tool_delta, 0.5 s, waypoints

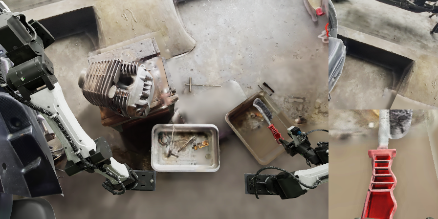R 589 1183 124, -37 71 60, 85 -1 53, 52. L -394 579 365, -45 50 74, 81 -13 57, 38. Camera 880, -2 97 22, 100 2 0

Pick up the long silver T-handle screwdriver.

R545511460502495509499 L442655536486495521499
